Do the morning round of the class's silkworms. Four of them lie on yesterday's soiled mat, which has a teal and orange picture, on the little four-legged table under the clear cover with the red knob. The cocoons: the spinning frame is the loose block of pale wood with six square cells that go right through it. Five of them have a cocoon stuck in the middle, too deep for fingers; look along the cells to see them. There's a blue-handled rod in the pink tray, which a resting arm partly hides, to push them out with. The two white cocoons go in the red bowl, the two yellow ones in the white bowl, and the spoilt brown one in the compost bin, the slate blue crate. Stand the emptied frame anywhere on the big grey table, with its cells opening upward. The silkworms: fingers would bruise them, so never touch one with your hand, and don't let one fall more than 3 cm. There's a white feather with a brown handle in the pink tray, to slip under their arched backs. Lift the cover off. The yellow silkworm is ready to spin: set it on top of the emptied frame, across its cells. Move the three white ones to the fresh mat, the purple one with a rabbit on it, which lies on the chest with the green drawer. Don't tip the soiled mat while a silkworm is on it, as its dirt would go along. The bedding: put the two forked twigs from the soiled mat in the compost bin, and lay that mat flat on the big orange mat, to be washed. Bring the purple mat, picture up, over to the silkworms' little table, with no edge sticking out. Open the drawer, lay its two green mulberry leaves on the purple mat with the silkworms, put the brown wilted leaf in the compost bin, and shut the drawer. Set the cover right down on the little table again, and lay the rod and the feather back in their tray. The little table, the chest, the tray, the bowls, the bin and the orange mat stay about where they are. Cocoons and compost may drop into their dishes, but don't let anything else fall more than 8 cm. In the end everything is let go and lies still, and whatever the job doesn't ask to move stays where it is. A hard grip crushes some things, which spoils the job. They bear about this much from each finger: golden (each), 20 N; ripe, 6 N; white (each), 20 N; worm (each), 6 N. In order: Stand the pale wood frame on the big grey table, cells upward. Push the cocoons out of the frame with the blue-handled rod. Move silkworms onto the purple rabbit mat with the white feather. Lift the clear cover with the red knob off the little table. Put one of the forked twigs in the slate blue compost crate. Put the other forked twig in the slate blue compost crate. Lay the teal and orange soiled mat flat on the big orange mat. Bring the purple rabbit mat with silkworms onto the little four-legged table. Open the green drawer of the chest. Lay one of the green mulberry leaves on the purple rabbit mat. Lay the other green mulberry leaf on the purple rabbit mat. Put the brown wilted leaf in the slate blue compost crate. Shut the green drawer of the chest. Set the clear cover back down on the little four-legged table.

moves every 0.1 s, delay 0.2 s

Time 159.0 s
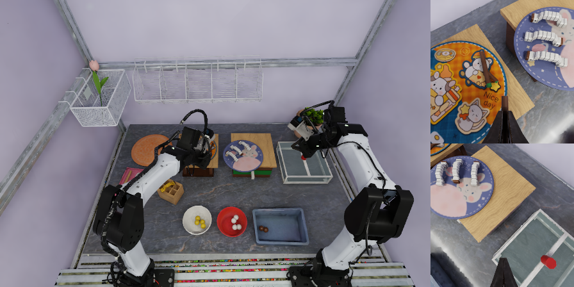C550 R573669384455577546571500570000 L488682383539575554583497444007

L521480479505500498494
L521480479505500498494
L524481475505500498494
L520481479504500497494
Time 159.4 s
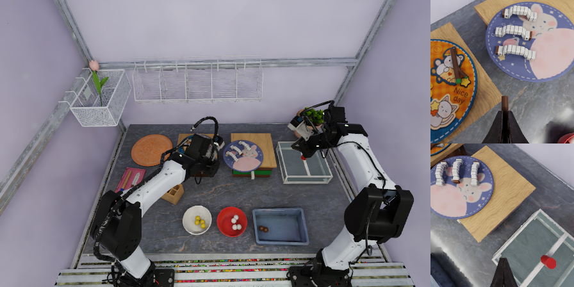C550 R573669384455577546571500570000 L497682374542575551579497439007

L520481479504499497494
L520481479505499497494
L523482474505500497494
L520481479504500497494
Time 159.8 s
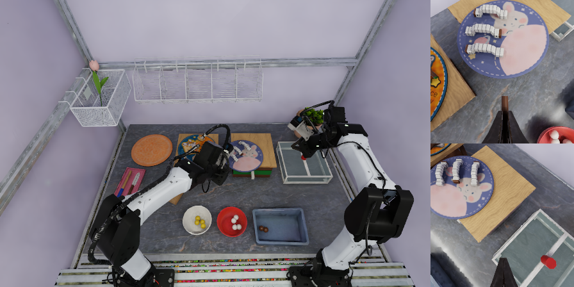C550 R573669384455577546571500570000 L506682365545575549576497435007

L520480481504499497494
L521481480504499497494
L524481476504499497494
L520481480504499497494
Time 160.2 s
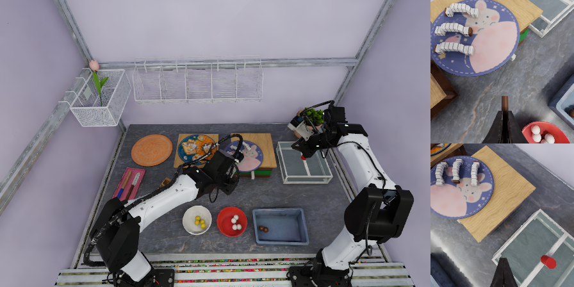C550 R573669384455577546571500570000 L514683356547575547572498431007

L519482482504499496494
L521483482504499497494
L525483478504499497494
L522483483504499496494
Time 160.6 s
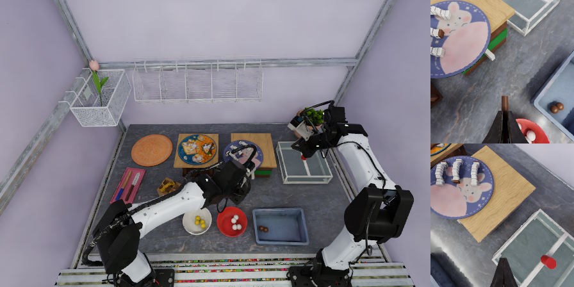C550 R573669384455577546571500570000 L522682348549575545569498427007

L523487485503499496494
L524492486503499496494
L526494485503499497494
L529498482503500496494
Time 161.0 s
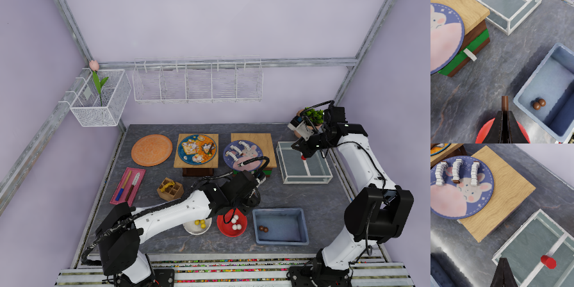C550 R573669384455577546571500570000 L529683339551575542565498424007

L529502483503500496494
L523499490504499495494
L521502492503499496494
L517504494503498496494
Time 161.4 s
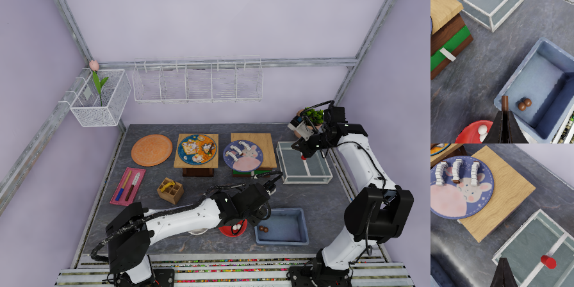C550 R573669384455577546571500570000 L538688330554575539560499420007

L515507494503498497494
L513507494502498497495
L509502498502498497494
L508499501502497497495
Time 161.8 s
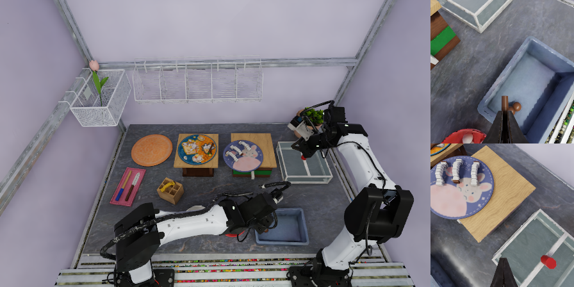C550 R573669384455577546571500570000 L543692326555574538558499419007

L507498501502497497494
L507500500502498498494
L507500499502498498494
L506501499502498498494
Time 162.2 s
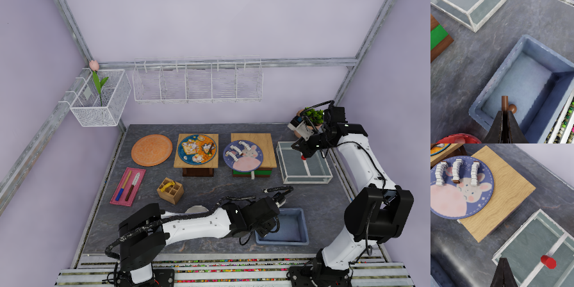C550 R573669384455577546571500570000 L545694325557573538557498418007

L506500499502498498494
L505500500502497498494
L504498502502497498495
L502496503502496499494
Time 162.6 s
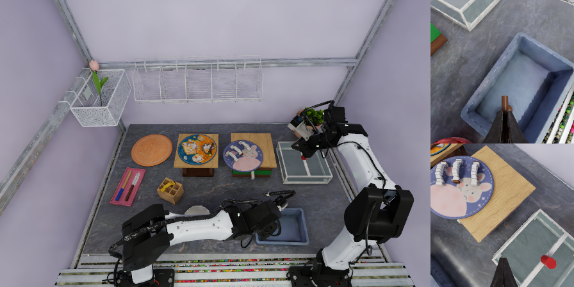C550 R573669384455577546571500570000 L546696323557573537556498417007

L501495504502496499494
L501494504502497499494
L501494504502497499495
L501494504502497499494
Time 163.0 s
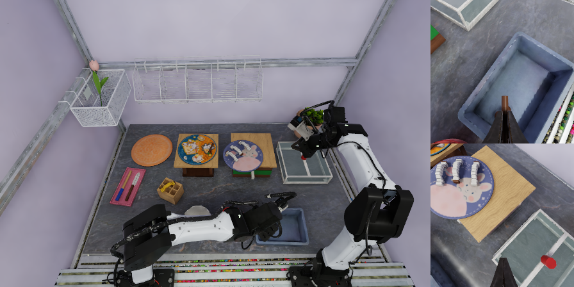C550 R573669384455577546571500570000 L547696323557573537556498417007

L501494504501497498494
L502495503
L502495502
L502495501
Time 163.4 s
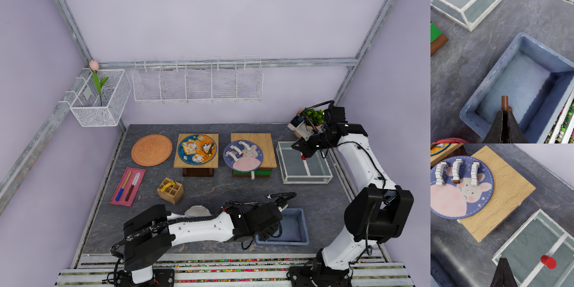C550 R573669384455577546571500570000 L546696323556573539558499419007

L502495501
L502496501
L502496500
L502496500
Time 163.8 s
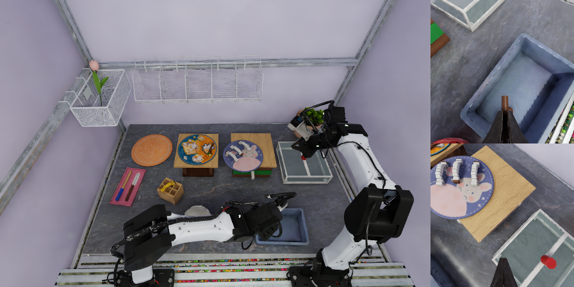C550 R573669384455577546571500570000 L546696324556572540559499419007

L501497500
L501497500
L501498500
hold
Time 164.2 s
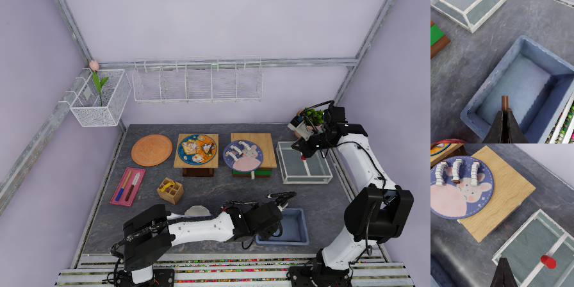C550 R573669384455577546571500570000 L547695324557572540559498419007

hold
hold
hold
L499500500500500501529
L499500500500500501528
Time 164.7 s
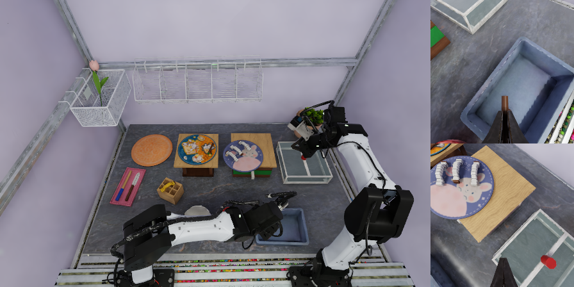C550 R573669384455577546571500570000 L547695324557572540559498419007

L499500500500500501520
L498502499
L498502499
L498502499
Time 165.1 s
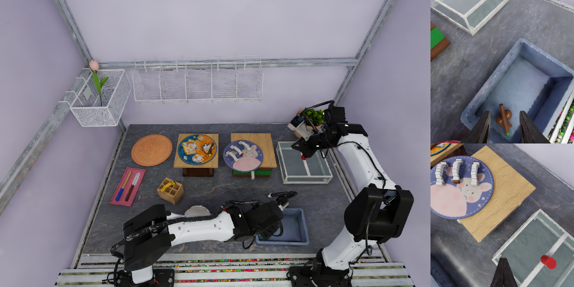C550 R573669384455577546571500570000 L547694324558571540559498419033

L498502499
hold
L494493505
L489486511
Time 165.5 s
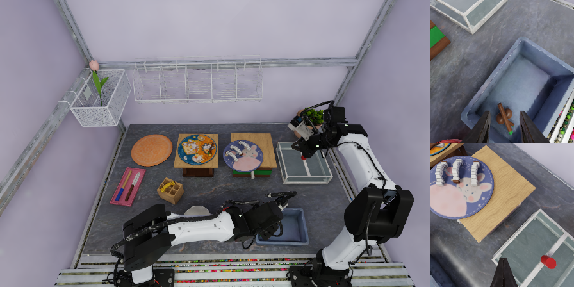C550 R573669384455577546571500570000 L547695324557572540559498419033

L479469522
L471453531
L465446540501500498500
L463451540501500498500
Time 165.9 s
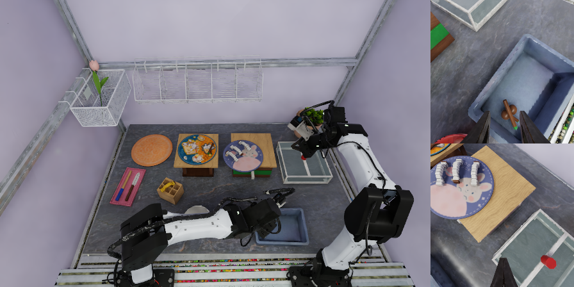C550 R573669384455577546571500570000 L542690329555573540560499420033

L465472536500499501500
L468489532499498503500
L472497529498498503500
L474498531499496502500
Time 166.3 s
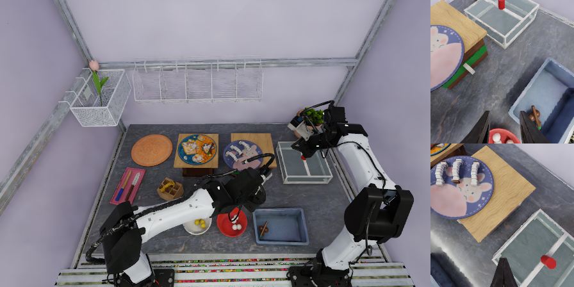C550 R573669384455577546571500570000 L531677344554570546566499425033

L476497534500494500500
L477498536500493500500
L484500526500496500500
L485502527500496500500
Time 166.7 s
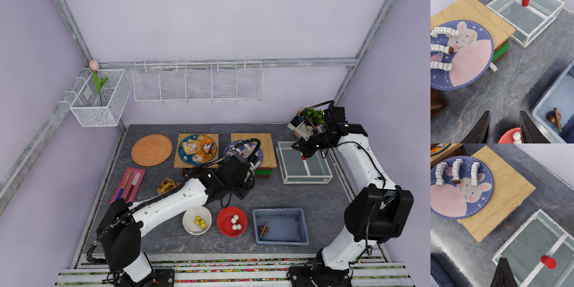C550 R573669384455577546571500570000 L522676355549571550572499431033

L484506530499495500500
L480507538499493501500
L485506530499495500500
L484506529499495500500
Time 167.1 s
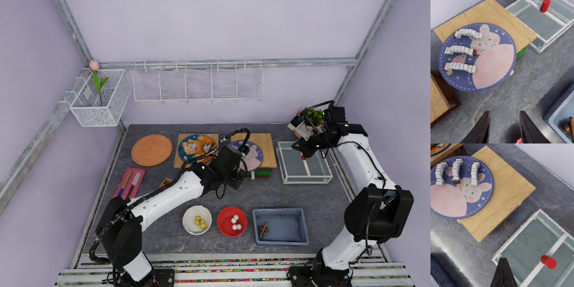C550 R573669384455577546571500570000 L517675364546571553577498437033

L483506530499495500500
L479505538500492501500
L483506530500494501500
L483507529499494501500
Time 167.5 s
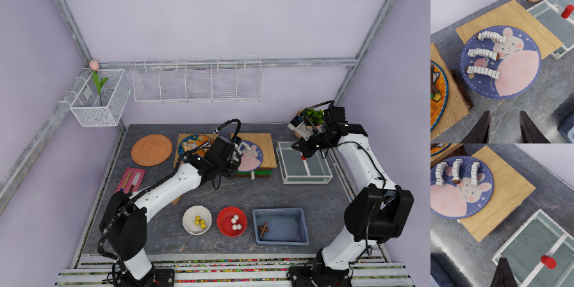C550 R573669384455577546571500570000 L511675374541571557583498444033

L482507531499494501500
L477506540499492501500
L481507531499494501500
L481509529499494501500
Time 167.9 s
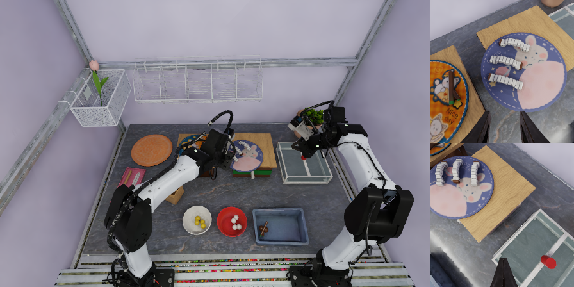C550 R573669384455577546571500570000 L505675384536571561587498451033

L481509530499494501500
L477509538499492501500
L480508531499493501500
L480513528498493501500
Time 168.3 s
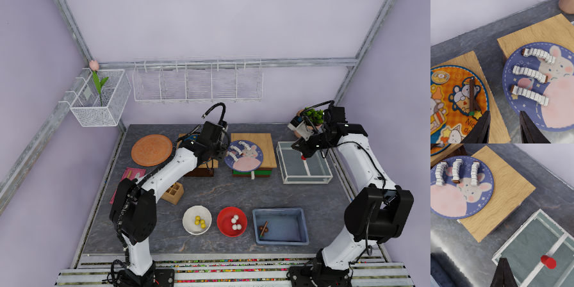C550 R573669384455577546571500570000 L499676394531571564591498458033

L482516526498493501500
L484515524498494501500
L486522518498495501500
L491525510499496500500
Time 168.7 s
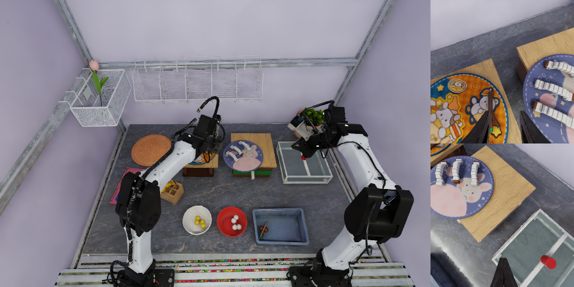C550 R573669384455577546571500570000 L495678402527571565593498463033

L495525507
L496527506
L496526506
L496524506
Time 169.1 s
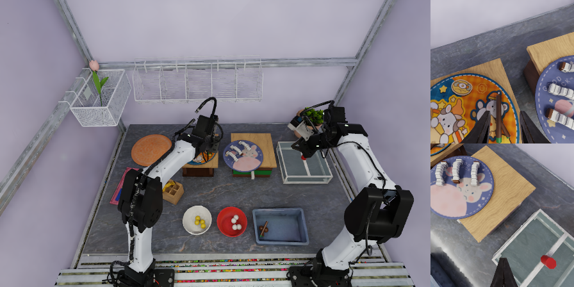C550 R573669384455577546571500570000 L493682403525571565594499465033

L496523505
L495523505
L495523504
L495522504
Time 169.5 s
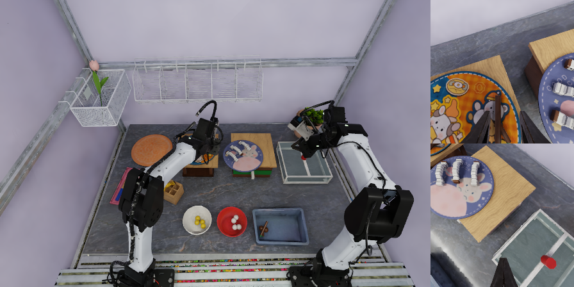C550 R573669384455577546571500570000 L493685404526571566594498465033

L495520504
L495517504
L495516504
L495516503
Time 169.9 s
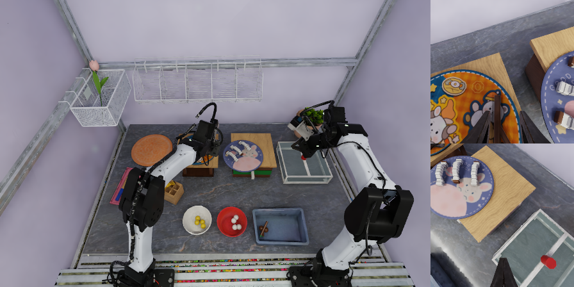C550 R573669384455577546571500570000 L493686404526571566594498465033

L495516503
L495515502
L496508502
L499501501
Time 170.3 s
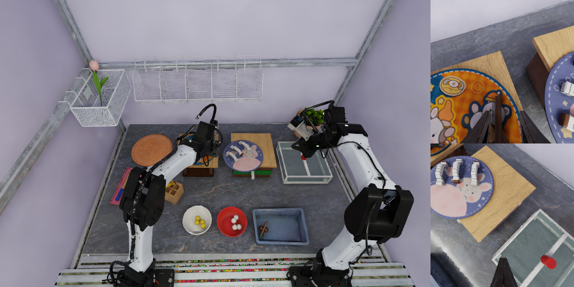C550 R573669384455577546571500570000 L492690404525572565594498466033

L500497501
L501498500
hold
hold
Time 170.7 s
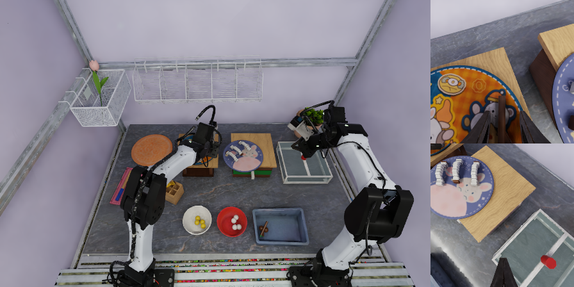C550 R573669384455577546571500570000 L492691405524572565594498467033

L500499500500500500487
L500500500500500500487
L500500500500500500472
L500500500500500500479
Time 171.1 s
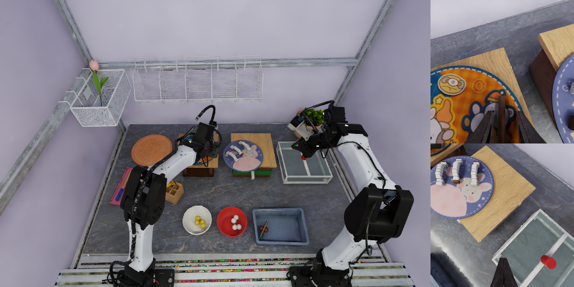C550 R573669384455577546571500570000 L492691405524572565594498467021

L500500500500500500493
L500501499499500501494
L500501499499500501494
L500501499499500501494
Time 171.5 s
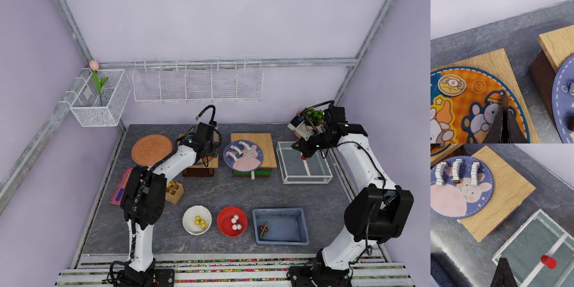C550 R573669384455577546571500570000 L492690405524571566594498467007

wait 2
L500493498
L501485498
L503470496
L506457495501501499494
L513460483501504499494
L519466471501506499494
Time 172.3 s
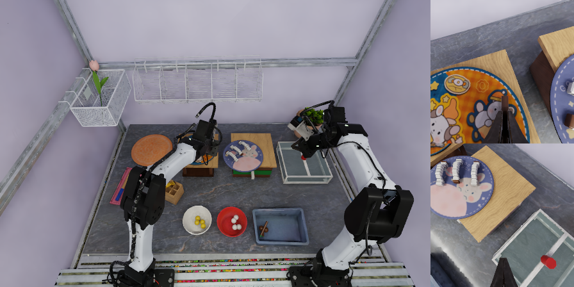C550 R573669384455577546571500570000 L492686405523573565595499468007

L517476471501506499494
L520479468502507498494
L519485465502507498494
L523489460501508498494
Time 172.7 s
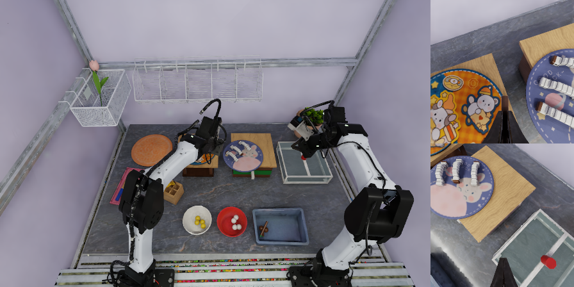C550 R573669384455577546571500570000 L498680398527573563592499462007

L521487467502507498494
L523483468504507497494
L522484467504507497494
L524485463504507496494
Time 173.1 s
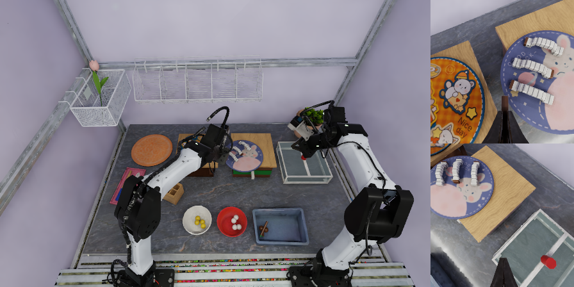C550 R573669384455577546571500570000 L504681387530575559589499455007

L522483470504507496494
L523482471505507495494
L523482470505506495494
L525484464504507496494
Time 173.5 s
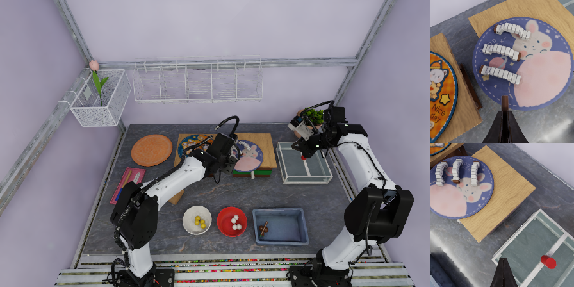C550 R573669384455577546571500570000 L511681377535575556585500448007

L523484470504506496494
L522484471504506495494
L521486469503506495494
L523486464503507496494
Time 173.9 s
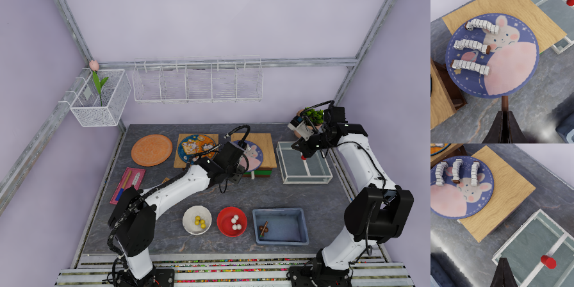C550 R573669384455577546571500570000 L518681366539575554581500441007

L521485470503506495494
L521485469503506495494
L520487469503506495494
L523488465503507496494
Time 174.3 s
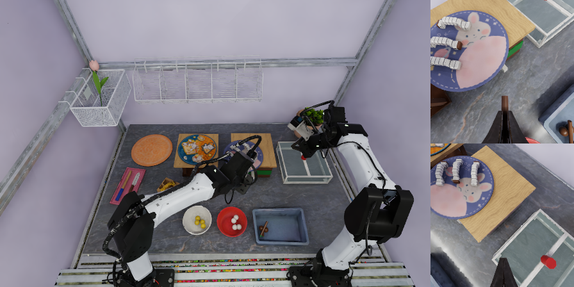C550 R573669384455577546571500570000 L525681356543575550576500435007

L520487471503506495494
L520489471503506495494
L520493471503506495494
L520495470503506495494
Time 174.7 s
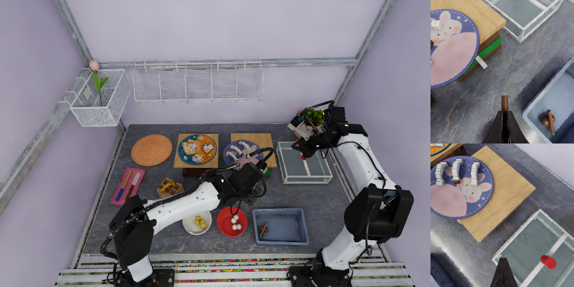C550 R573669384455577546571500570000 L532682346547575547571500429007

L522501468502506495494
L523506468502506495494
L518507476502504495494
L517511480502504495494
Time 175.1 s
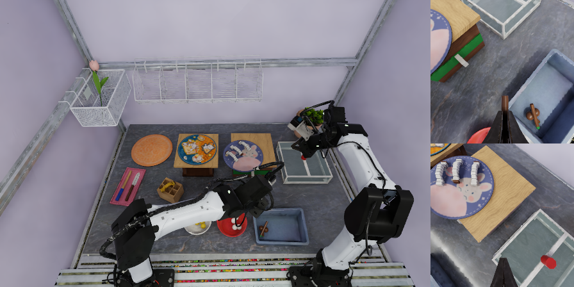C550 R573669384455577546571500570000 L538684336550574544565500424007

L516513484501503496494
L515515486501503497494
L514514486501503497494
L510508490501502497494
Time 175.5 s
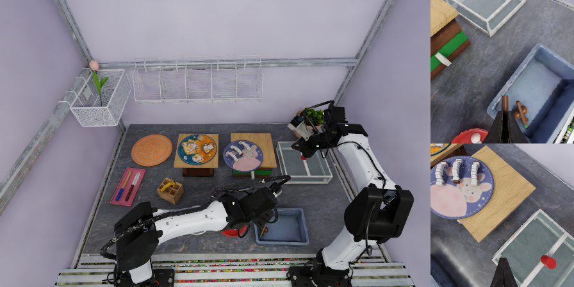C550 R573669384455577546571500570000 L542689330553574542562500422007

L509506492501502497494
L509504493501502496494
L508506492501502497494
L507508491
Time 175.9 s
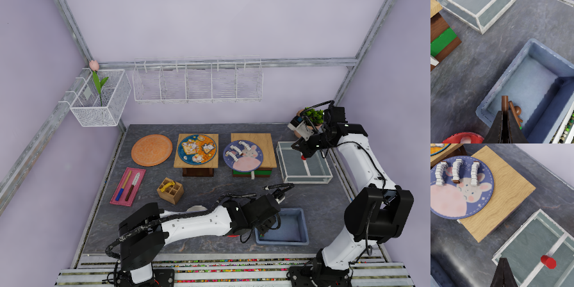C550 R573669384455577546571500570000 L544692327555573541560500420007

L508507492
L507506492500502498494
L507506493
L505504494
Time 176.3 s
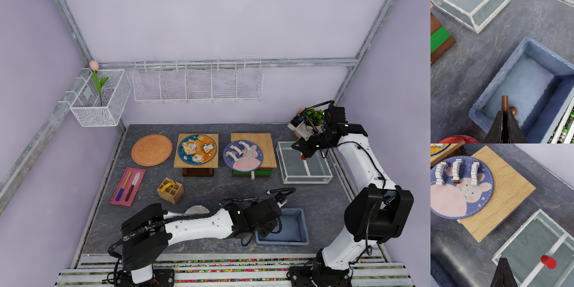C550 R573669384455577546571500570000 L546694325555573540559500419007

L504503495
L503502496
L502502496
L502501496
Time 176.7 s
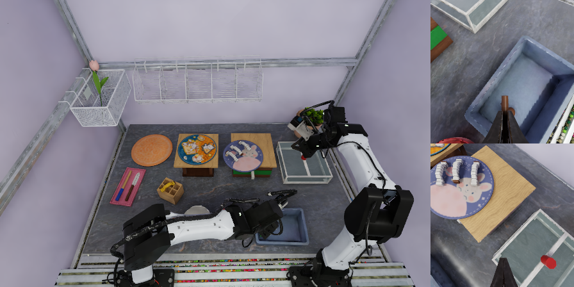C550 R573669384455577546571500570000 L546694325556573540559500419007

L502502496
L502500497
L502499498
L502498500
hold
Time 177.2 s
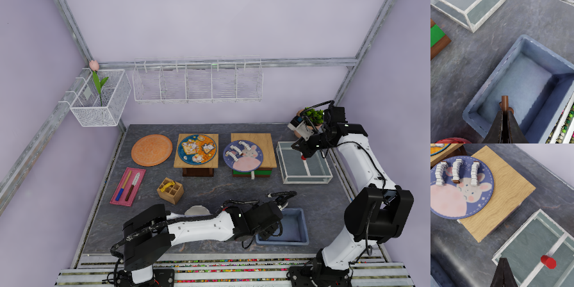C550 R573669384455577546571500570000 L546695324556572540559499419007

hold
hold
hold
L500500499500500500528
L500500499500500500528
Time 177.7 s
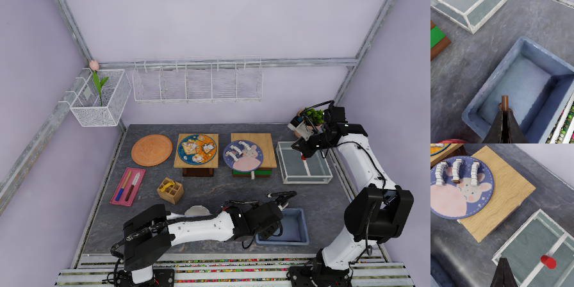C550 R573669384455577546571500570000 L547695324557572540559499419007

L500500499500500500521
hold
hold
hold
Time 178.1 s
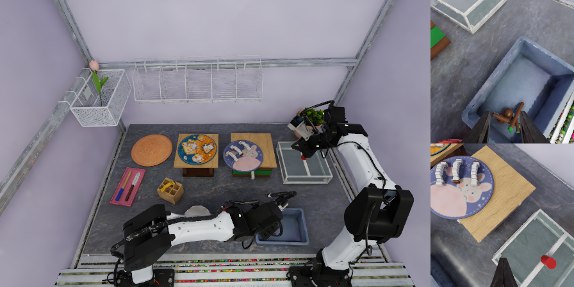C550 R573669384455577546571500570000 L547695324557572540559499419034

hold
hold
hold
L496493506
